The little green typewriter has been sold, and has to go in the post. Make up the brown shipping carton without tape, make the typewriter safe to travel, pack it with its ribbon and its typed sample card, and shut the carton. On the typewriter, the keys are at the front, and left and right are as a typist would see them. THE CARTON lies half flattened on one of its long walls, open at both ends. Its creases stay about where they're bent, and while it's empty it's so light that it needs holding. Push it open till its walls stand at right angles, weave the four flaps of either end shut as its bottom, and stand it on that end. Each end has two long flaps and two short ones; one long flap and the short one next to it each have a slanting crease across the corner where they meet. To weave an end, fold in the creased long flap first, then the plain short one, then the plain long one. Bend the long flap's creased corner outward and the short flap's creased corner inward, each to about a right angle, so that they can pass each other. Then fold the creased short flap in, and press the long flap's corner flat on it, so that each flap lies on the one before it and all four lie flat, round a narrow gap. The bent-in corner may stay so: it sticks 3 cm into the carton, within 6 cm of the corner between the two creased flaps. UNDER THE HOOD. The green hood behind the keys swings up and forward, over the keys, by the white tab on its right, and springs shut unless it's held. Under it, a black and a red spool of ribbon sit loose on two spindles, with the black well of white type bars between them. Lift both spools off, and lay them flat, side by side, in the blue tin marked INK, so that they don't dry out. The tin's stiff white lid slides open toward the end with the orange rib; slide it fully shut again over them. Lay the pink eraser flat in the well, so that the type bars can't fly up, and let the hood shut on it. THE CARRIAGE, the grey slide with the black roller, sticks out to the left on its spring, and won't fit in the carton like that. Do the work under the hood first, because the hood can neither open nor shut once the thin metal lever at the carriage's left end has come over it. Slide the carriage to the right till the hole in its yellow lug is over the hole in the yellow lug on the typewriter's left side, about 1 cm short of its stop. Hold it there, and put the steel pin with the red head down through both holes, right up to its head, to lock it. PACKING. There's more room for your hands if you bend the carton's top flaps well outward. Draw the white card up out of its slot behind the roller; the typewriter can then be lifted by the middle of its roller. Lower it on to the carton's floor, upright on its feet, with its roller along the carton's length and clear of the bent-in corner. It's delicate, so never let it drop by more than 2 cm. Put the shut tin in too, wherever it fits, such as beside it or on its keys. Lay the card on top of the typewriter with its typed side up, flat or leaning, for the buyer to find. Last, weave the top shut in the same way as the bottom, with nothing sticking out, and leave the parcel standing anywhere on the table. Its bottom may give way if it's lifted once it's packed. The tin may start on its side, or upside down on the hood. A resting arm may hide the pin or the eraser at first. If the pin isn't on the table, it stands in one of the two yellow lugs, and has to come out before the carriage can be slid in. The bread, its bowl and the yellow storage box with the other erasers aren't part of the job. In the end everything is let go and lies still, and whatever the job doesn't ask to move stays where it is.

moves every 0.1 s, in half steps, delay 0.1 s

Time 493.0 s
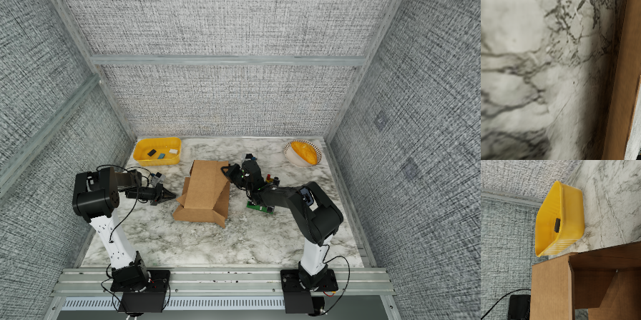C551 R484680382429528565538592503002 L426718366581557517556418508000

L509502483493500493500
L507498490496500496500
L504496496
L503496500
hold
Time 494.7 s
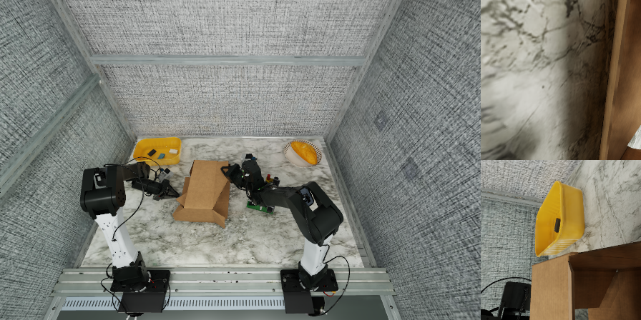C551 R484680382429528565538592503002 L431716366575566500566425499000

L539506512504500507500
L542500504501500507500
L541488500500500506500
L535468505503498506500
L535452511505498506500
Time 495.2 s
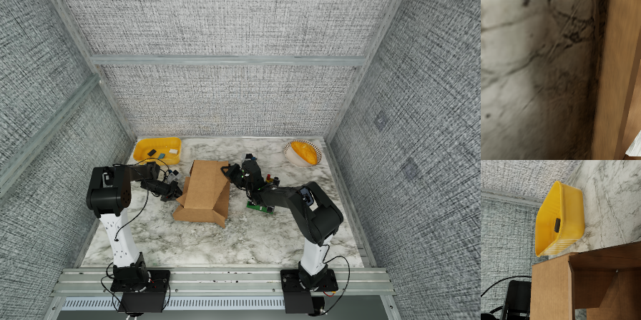C551 R484680382429528565538592503002 L440718364574567496567426501000

L538450514508498506500
L539452515508496506500
L539462515510496505500
L542462515510498502500
L539466512511502498500
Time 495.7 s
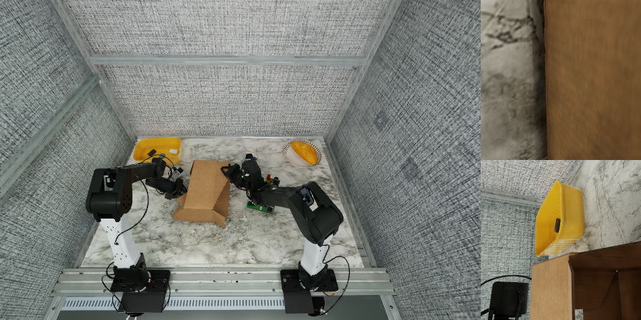C551 R484680382429528565538592503002 L445713364571570497570429502000

L539466510513504496500
L534468509511504495500
L529468511511504495500
L511474512511506495500
L493478513511508495500
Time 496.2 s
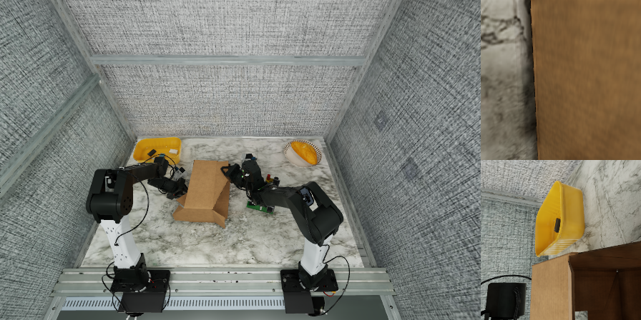C551 R484680382429528565538592503002 L447713364571571497571429502000

L480466511510506493500
L466456507509504495500
L459462489507504493500
L456470473504506493500
L453476453506510492500
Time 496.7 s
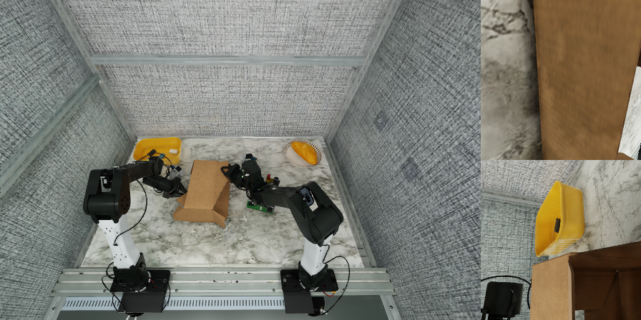C551 R484680382429528565538592503002 L442710363573568496568427500000

L449480438505514490500
L450486429505512487500
L451488428503510486500
L461488427506510483500
L470484427508508482500
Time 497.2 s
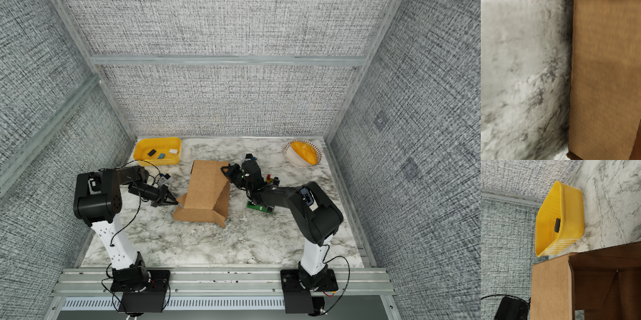C551 R484680382429527565538592503002 L431710351579561492561421501000

L478480427509508480500
L482478426511506479500
L492476428512502475500
L498476428514500474500
L516480441513498476500
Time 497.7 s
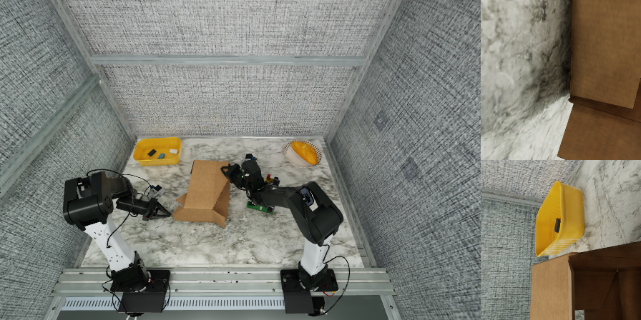C551 R484680382429527565538592503002 L428710336587549494549413500000

L527486456513496479500
L542492483510492485500
L548498504507488490500
L547498524506494495500
L542496532503500497500
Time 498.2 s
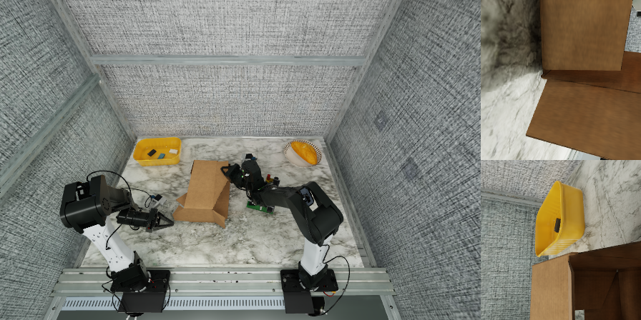C551 R484680382429527565538592503002 L436709329592539498539408500000

L524494549
L512494560
L508494567
L512498563
L518498557499496499500
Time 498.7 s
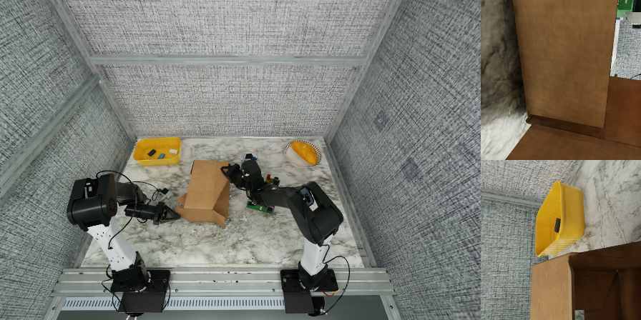C551 R484680382429527565538592503002 L440709338592539498539408498000

L522496556
L530496549
L536494541503496497500
L537494531
L537492525507498499500
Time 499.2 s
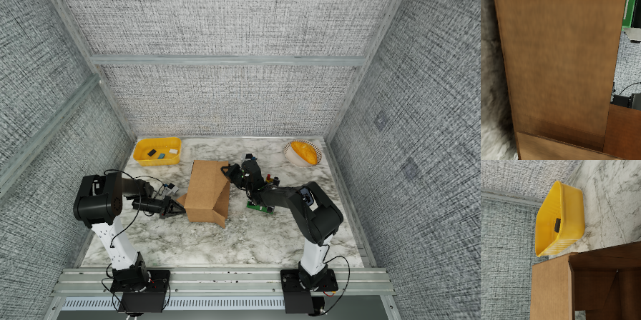C551 R484680382429527565538592503002 L445709344592539497539408500000

L531490515507500499500
L525488509507502499500
L501488501507504499500
L483488494506506500500
L463470496506500497500
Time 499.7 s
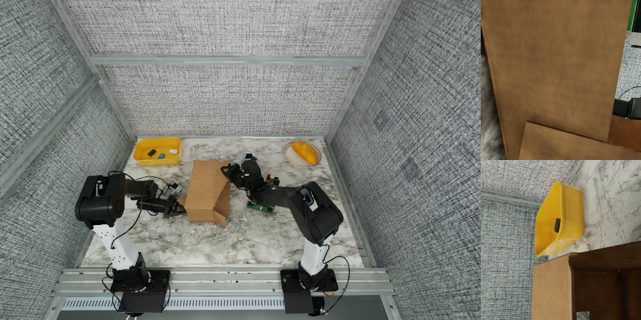C551 R484680382429528565539592503002 L448709344592539496539408499000

L450456500504494496500
L443438501500484492500
L446420498500480489500
L453412500500476489500
L457410507503472489500
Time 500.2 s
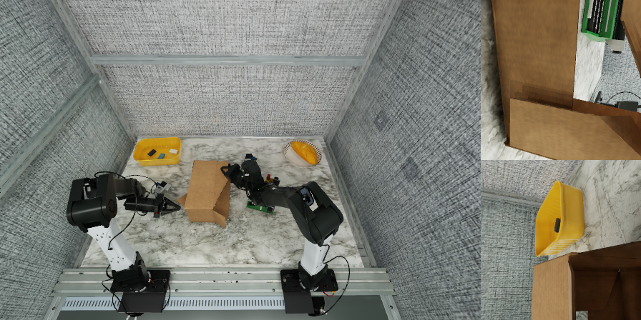C551 R484680382429528565539592503002 L437700344594535508534406504000

L467420512502472487500
L476428515499470487500
L488430531496466484500
L496428545495462483500
L509430530502470487500
